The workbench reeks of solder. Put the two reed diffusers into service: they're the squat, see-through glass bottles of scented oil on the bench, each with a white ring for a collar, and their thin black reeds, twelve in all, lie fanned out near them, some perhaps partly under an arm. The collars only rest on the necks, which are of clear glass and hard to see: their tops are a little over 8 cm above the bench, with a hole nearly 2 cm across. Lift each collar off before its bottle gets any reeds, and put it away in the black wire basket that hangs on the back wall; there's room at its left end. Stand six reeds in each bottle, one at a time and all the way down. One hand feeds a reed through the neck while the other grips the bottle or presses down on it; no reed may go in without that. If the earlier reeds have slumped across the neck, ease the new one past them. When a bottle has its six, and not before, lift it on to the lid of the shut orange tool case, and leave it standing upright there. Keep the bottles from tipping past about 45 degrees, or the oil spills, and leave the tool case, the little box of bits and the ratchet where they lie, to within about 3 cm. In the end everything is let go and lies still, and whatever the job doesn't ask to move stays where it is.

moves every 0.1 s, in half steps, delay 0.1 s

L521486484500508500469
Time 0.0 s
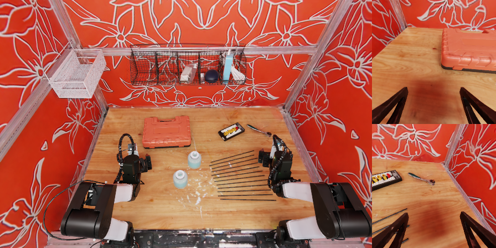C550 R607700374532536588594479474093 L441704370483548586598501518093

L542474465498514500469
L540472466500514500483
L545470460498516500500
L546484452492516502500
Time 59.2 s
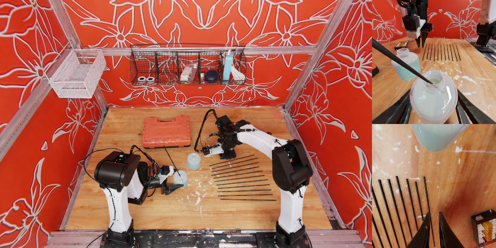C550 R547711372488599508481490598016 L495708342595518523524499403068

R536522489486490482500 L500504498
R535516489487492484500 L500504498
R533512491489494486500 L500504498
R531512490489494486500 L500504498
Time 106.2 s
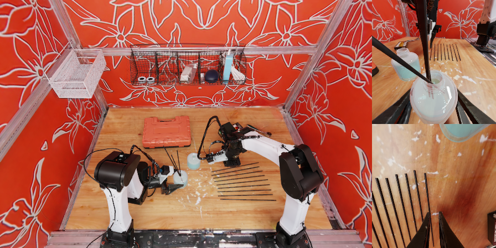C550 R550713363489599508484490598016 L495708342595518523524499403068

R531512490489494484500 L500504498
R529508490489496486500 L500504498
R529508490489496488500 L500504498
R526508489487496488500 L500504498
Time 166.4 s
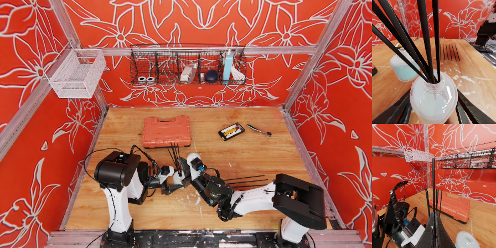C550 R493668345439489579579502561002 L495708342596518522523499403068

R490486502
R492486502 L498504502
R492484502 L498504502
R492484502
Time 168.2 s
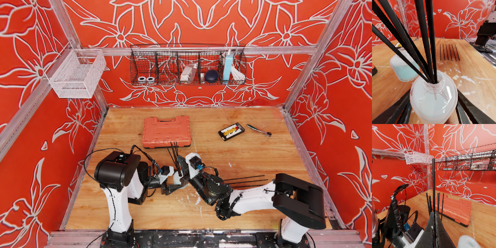C550 R492666345440487579579503561002 L495708342596518522523499403068

R499540496 L498504502
R499546496 L498504502
R501550496497500495499 L498504502
R501552496496500493499
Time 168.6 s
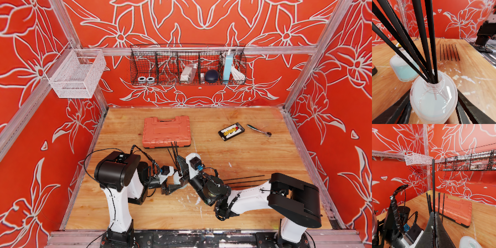C550 R492666346440485579579504561002 L495708342596518522523499403068

R501558496496498491499 L498504502
R501564496496498489499
R499568494496498489499 L498504502
R500500500500500500499 L498504502
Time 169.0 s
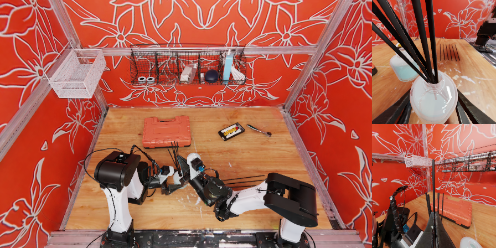C550 R492666346442482579580506560002 L495708342596518522523499403068

R500500500500500500499
hold
hold
L498504502
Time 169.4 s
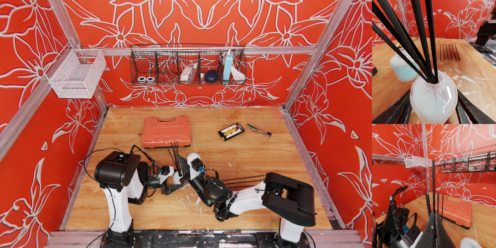C550 R492666346442482579580506560002 L495708342596518522523499403068

R500502500 L498504502
R502500502
R505500503
R505500505
R505498503
L498504502
R502502500 L498504502
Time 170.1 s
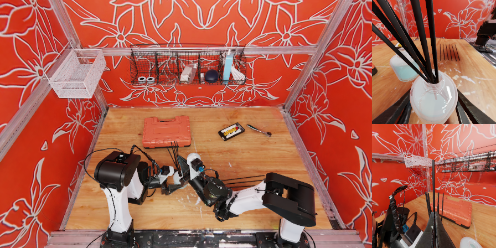C550 R492667346442482579580505560002 L495708342596518522523499403068

R502504502 L498504502
R502508500 L498504502
R502510500 L498504502
R502514500
R502516500
R502520500
R502524500 L498504502
R502528500 L498504502
R502532498 L498504502
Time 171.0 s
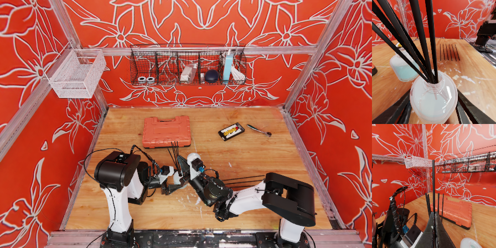C550 R492666346442481579580506560002 L495708342596518522523499403068

R500532498 L498504502
R500532500 L498504502
R500532500
R500532500 L498504502
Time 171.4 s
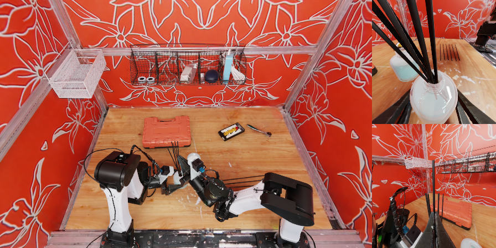C550 R492666346442480579580506560002 L495708342596518522523499403068

R500532500
R500532500 L498504502
R498530500497498495499
R500500500500500500499
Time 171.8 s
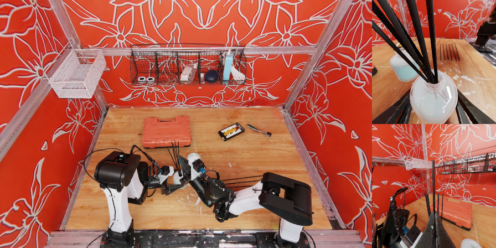C550 R493666346443478579580507560002 L495708342596518522523499403068

L498504502
L498504502
hold
R500492500 L498504502
R502484500
R495486505497500495499
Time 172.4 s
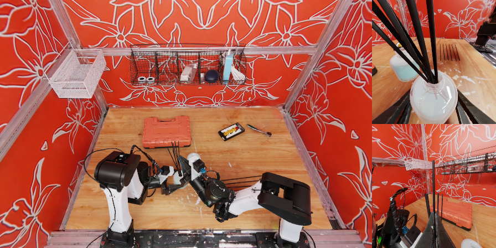C550 R493666346443478579580507560002 L495708342596518522523499403068

R492484510495500493499 L498504502
R490474512493498493499
R488466513493498495499 L498504502
R489466514493498495499 L498504502
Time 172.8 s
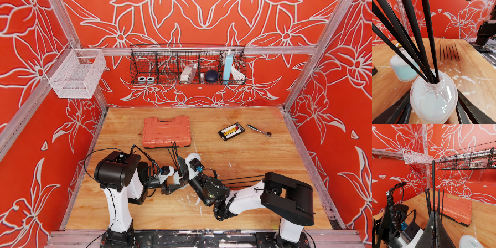C550 R491669347441487579580504560002 L495708342596518522523499403068

R490470512495500495499
R494474509 L498504502
R499472506
R503466504501500506499 L498502502
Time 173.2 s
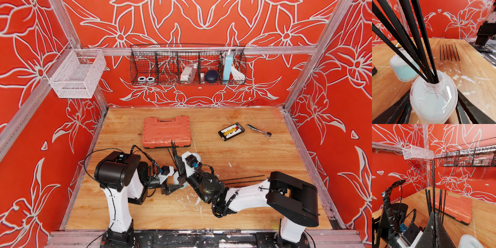C550 R489670348440492579580502561002 L495708342596518522523499403068

R505464503502500508499
R505462503504500507499
R505462503504502507499 L498504502
R504468501504502507499
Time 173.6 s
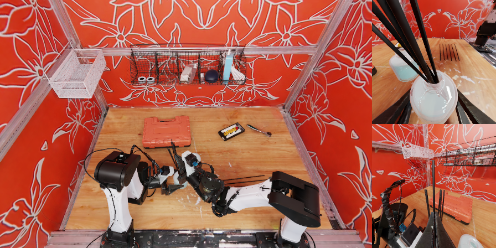C550 R490668348440493579579502561002 L495708342596518522523499403068

R502484502
hold
hold
hold
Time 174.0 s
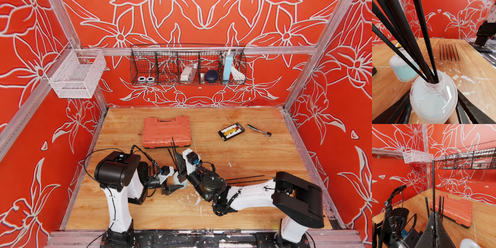C550 R490665348440490579579504561002 L495708342596518522523499403068

R504504501
R507506503
R507508503
R507512503
R506512499
R504514499
R504516499
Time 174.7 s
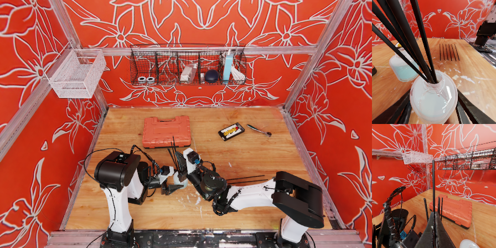C550 R490664349440489580580505560002 L495708342596518522523499403068

R504518499
R504518499
R504518499
R504518499
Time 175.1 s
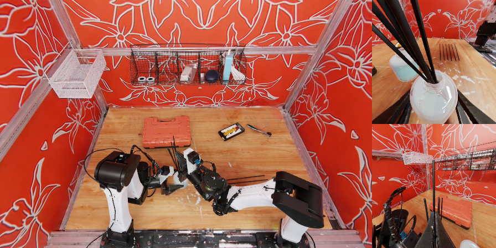C550 R490664349440489580580505560002 L495708342596518522523499403068

R502514500
R500512500
R498508500
R498508500
